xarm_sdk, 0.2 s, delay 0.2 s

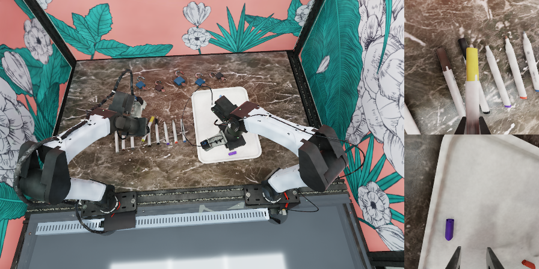R 195 -153 77, 13 10 -99, 93 32 15, 25. L 271 167 74, 30 -32 -90, -19 -94 27, 11. Camera -193 -45 888, 47 -1 -88, -6 -100 -2
right.set_servo_cartesian([194.6, -153.2, 76.7, 171.2, -2.8, 109.5])
right.set_gripper_position(237)
left.set_servo_cartesian([271.1, 167.4, 73.9, 163.1, -20.1, -5.7])
left.set_gripper_position(105)

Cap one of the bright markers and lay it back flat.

right.set_servo_cartesian([175.5, -176.9, 49.7, 180.5, 0.5, 102.8])
right.set_gripper_position(245)
left.set_servo_cartesian([276.2, 203.1, 50.8, 175.9, -26.7, 3.5])
left.set_gripper_position(0)
